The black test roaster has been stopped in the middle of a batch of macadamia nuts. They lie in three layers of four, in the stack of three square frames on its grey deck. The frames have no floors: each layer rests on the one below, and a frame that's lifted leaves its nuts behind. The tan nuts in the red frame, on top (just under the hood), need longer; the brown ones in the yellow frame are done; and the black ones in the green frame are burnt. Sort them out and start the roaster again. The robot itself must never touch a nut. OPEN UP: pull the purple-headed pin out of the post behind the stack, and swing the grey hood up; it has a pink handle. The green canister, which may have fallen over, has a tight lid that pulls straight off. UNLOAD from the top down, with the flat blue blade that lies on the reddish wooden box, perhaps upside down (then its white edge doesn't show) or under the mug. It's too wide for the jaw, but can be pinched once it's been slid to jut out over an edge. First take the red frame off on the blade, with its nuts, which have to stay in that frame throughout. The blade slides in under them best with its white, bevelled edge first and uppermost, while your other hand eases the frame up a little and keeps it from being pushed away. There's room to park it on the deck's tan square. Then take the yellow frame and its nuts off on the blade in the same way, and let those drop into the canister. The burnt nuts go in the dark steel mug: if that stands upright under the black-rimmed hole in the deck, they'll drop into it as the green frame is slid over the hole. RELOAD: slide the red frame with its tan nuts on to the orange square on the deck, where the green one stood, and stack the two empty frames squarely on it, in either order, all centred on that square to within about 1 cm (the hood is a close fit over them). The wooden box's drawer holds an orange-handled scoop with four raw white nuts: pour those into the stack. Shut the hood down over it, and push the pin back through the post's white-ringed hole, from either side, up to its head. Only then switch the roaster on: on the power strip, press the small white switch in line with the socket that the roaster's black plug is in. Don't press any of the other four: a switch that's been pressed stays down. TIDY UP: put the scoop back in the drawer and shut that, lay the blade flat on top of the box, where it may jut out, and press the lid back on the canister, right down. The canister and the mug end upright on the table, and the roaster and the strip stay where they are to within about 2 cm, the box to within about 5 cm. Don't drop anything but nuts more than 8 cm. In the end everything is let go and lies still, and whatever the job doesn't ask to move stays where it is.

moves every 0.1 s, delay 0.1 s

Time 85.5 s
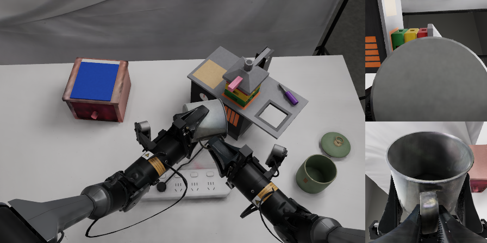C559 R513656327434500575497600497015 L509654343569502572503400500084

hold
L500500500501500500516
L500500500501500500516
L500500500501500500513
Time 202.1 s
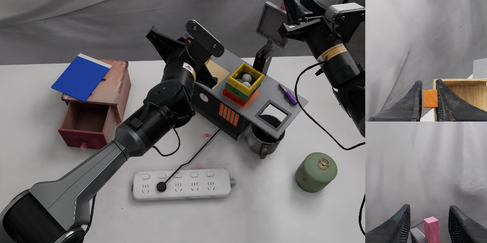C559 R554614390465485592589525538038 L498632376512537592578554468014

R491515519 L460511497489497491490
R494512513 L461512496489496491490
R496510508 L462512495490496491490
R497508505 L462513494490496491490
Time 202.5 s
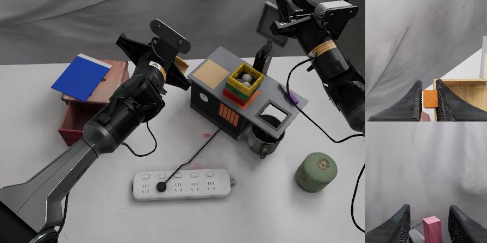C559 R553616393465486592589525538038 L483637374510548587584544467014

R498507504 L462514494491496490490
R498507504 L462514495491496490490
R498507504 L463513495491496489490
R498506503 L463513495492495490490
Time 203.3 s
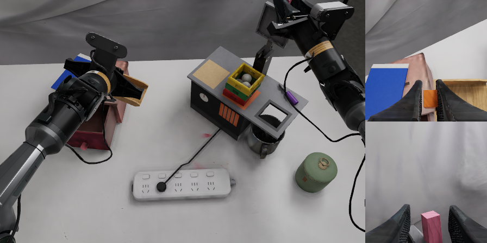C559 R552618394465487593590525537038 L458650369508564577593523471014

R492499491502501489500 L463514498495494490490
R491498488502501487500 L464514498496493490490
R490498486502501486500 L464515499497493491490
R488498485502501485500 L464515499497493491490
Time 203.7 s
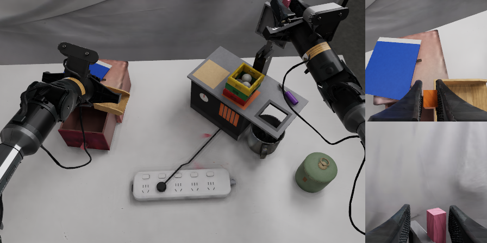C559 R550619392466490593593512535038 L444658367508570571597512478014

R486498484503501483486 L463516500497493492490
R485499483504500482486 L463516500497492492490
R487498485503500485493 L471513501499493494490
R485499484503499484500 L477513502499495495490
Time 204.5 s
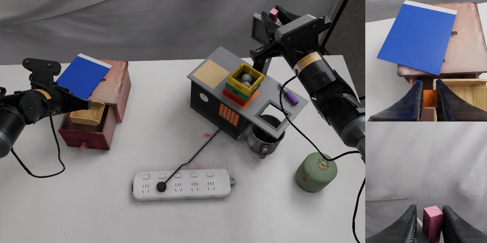C559 R543620384464497593590473534025 L428667365507575566599502487014

R483507480504499478500 L496510503502498498490
R484509480504499478500 L497509503502498498490
R484510481504499478500 L497509504502498499490
R484513481504499477500 L496509504502498498490
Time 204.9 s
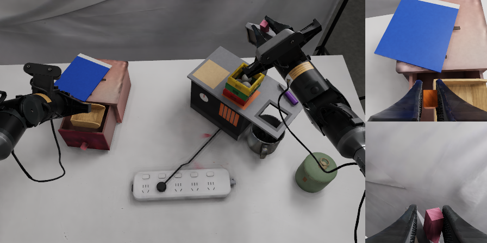C559 R538622378462501593579449533025 L428671365508575566599501487014

R485515482504498477500 L496509503502498498490
R485517482504498477500 L497510503
R486519482504497478500 L497511503501497499490
R487521483503497478500 L496511503501497499490
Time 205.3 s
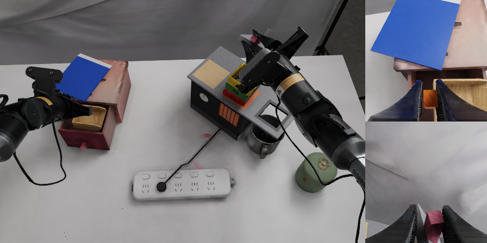C559 R532628372460507592559426531025 L428674365508575566599501487014

R488522484503497478500 L496512503502497499490
R489524485503497478500 L496513503
R490525486504496478500 L496513503
R492527487504496478500 L496514503
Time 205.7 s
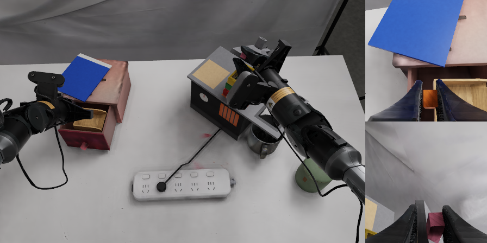C559 R528635368459514590537412530025 L427678365507575566599501488014

R492528488503495479500 L496514503
R493528490504495479500 L496515503
R494528492504495479500 L496515503
R495530494504494479500 L496516503
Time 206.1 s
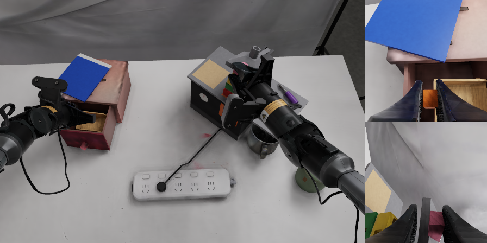C559 R526643365458520588512404527025 L428683365508574566599501487014

R497528496504494481500 L496515502
R498521497503496488500 L495511502
R499518498502496489500 L494509502
R500516498502497490500 L494508502
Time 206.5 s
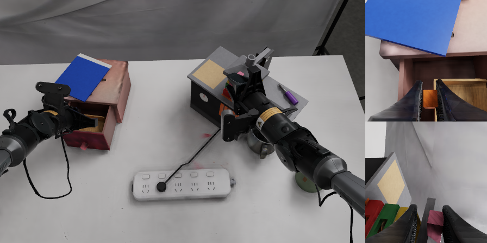C559 R526650364457524587494403524025 L428687365509574567599500487014

R500515498502497491500 L494508501
R501514499502497492500 L494507501
R501510499501498495500 L494506501
R501506498501498498500 L494506501
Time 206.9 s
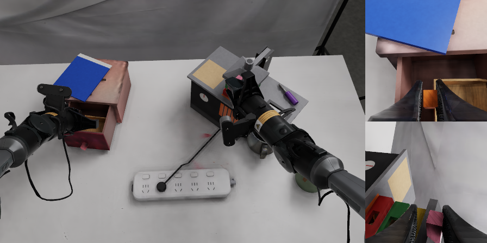C559 R525654364457527586483404521025 L429689366509574567599500487014

R500505498 L494508501
R500504498 L493510500
R500504498 L493511500499497500490
R501504498 L493508500500497500490
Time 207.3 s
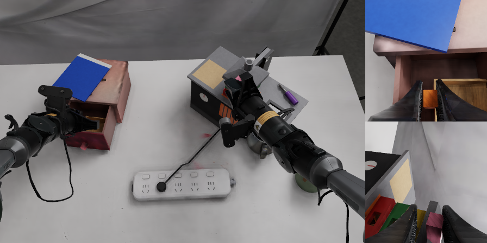C559 R525654364456526586482404520025 L429691366509574567599500486014

R501503499 L494505500500497499490
R502502499 L494503500500497500490
R502502500 L494503499500497499490
R502502500 L494503499499496499490
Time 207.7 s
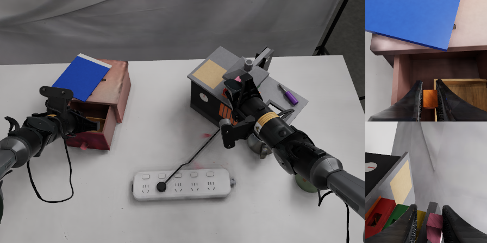C559 R525654363456525586483403520025 L429691366509573567599500486014

R501502500 L494503499500497500490
R501502500 L495502499
R501502500 L496502500
R501502500 L497501500
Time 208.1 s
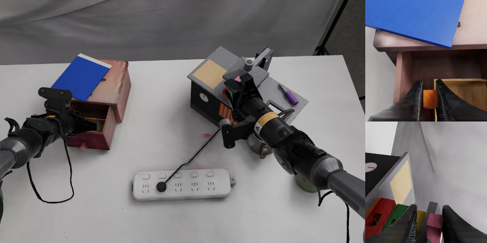C559 R525654363455525586483403520025 L428692366508573567599500488014

R501502500 L498501500
hold
hold
hold
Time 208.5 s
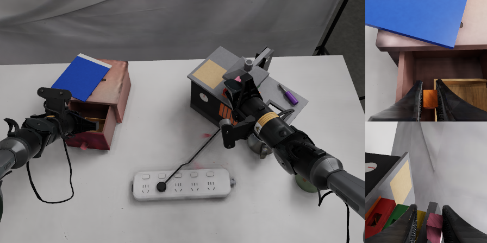C559 R525654363455525586483403520025 L428692366508573568599500489014

hold
R501501500499500499518 L499501500499500500514
R501501500499500499518 L499501500499500500509
R500499500500500500510 L500500500500499500505
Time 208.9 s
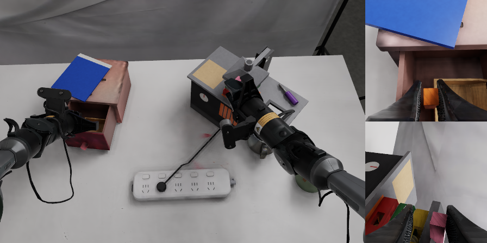C559 R526656363456528586482404522041 L427692366508574567599500489023

R498496500
R497495500
R497495500
R498495500
R495493489 L500489495
R492492478 L499479490
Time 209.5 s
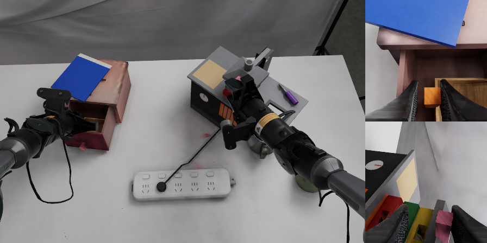C559 R526656363457528586482404522042 L427692365507574567599500490022

R496490466 L501469485504500501500
R500488460 L505463482507499502500
R503489470 L506472485506500501500
R508493479499502505500 L509482478509497501500
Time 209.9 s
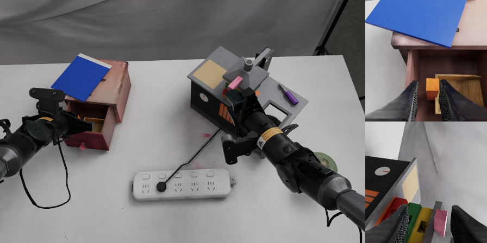C559 R525653352456527586482404521042 L427683360505570571600502492022

R514498485497504509500 L511488469511496502500
R517500487496505511500 L512491465512495502500
R517499492496505513500 L510499466511497501478
R517498496496505513500 L507507467510498501478
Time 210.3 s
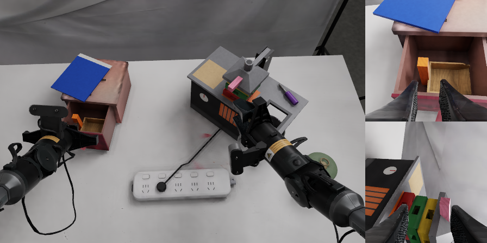C559 R529654348457527586491404526042 L429682351499564576600504498015

R516498498496505514500 L506513467509498500493
R511497499498503510500 L506508478507500501500
R511497499498503511493 L505513485507503500500
R513497499497504512493 L504521489508506499500
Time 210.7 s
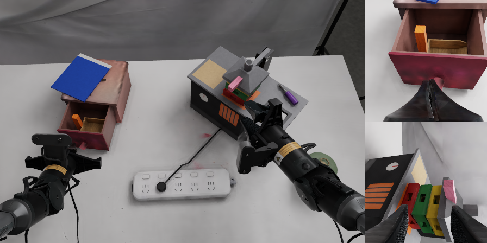C559 R534655347459527587505405532041 L430687341495559581600506501000

R515498499496505514500 L505532488508507497500
R519498500494505517500 L506533502507509495500
R521498500493506519500 L506528517506510493500
R523498500492506521500 L508515529505508494500
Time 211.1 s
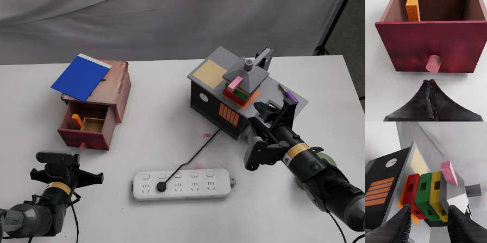C559 R541656348460527588524411538037 L431700339504553584600503494000

R523498501492507521500 L511504536504505496500
R523499502492507521500 L511497539503503498500
R522499503492507521500 L509497538
R523500503491506521500 L509499537
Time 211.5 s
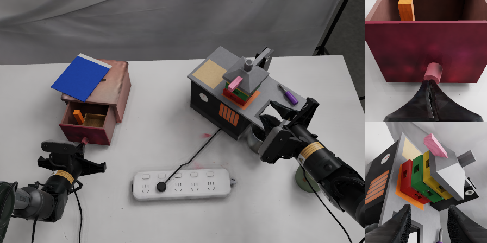C559 R548657349462527588545422543037 L432701349508550586600500491000

R523501504491506521500 L510500536
R523503506490506521500 L510500536
R523503509490506521500 L510500535
R523503510490506521500 L509499529
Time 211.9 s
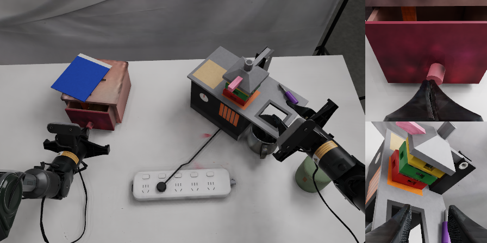C559 R557658350463530588568444547037 L433701363508550586600500491000

R522504511490506520500 L509499524
R521506511490505520500 L508499514
R521507512490505520500 L507499507
R514504508493503514500 L506499503
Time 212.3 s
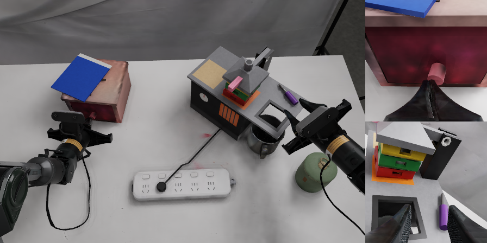C559 R564661354462533587581467548037 L434701368508550586600500491000

R512505508494502512500 L506499502
R511506508494502511500 L505499502
R511507508494502512500 L505499502
R508504506496502508500 L504499502
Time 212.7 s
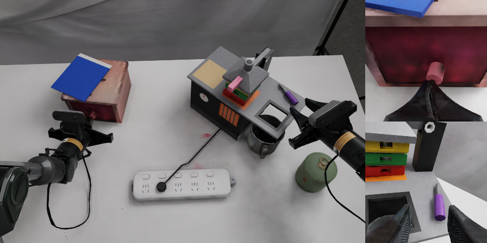C559 R568664356461535585587483547037 L434702369509551586600500490000

R506503505497501507500 L503499501
R506502505497500506500
R506503506497500506500
R506504506497500506500
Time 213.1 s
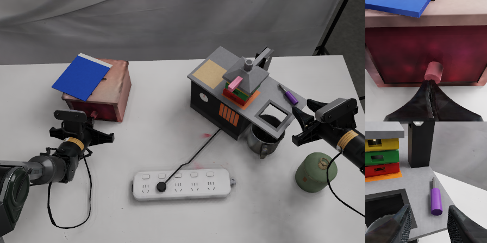C559 R569666357459536584588492547037 L435702369509551586599500489000

R506504505497501506500
R506503505497501505500
R504501504499500503500
R503499503
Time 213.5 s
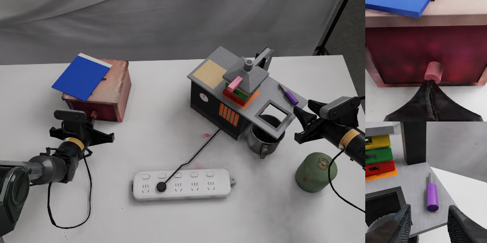C559 R571668358457537582589500546037 L435702369509551586599500489000

R502498502
R501497502
R501497502
R502498502
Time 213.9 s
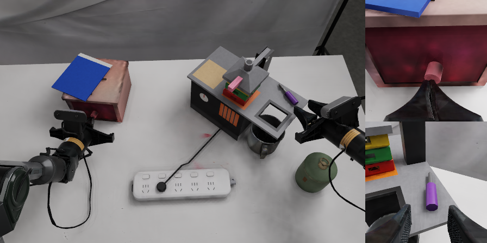C559 R571668358457537582589500546037 L435702369509551586599500489000

R501498502
hold
hold
hold
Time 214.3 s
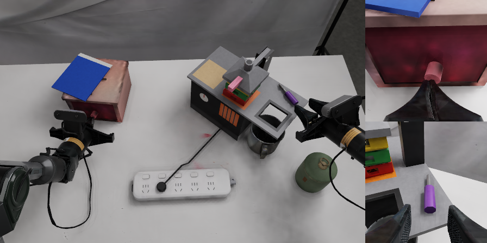C559 R571667359457536583589500546037 L435702369509551586599500489000

hold
R497503505 L501495490
R494506511 L503490480498501500500
R492508514500499500500 L513490471492503500500
R492508515 L522494467486505501500
R495506512 L519500472486505501500
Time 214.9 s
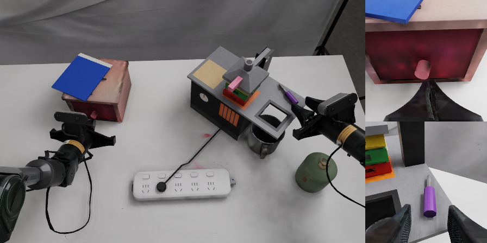C559 R569670362455537582588500548037 L440697363513554583599499486000

R495505512500500500500 L522504472484505502500
R495506513 L525504471482505502500
R495505511 L520504475484504502500
R497504507 L522500477484503503500
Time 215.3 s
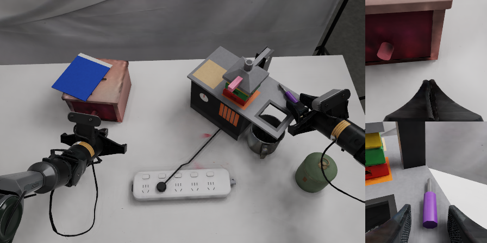C559 R567672366454536581587500549037 L449698355518567572598497479000

R499502504 L525498476483503503500
R500501502 L522498479486502503500
L523498478485501503500
L525498476484501503500
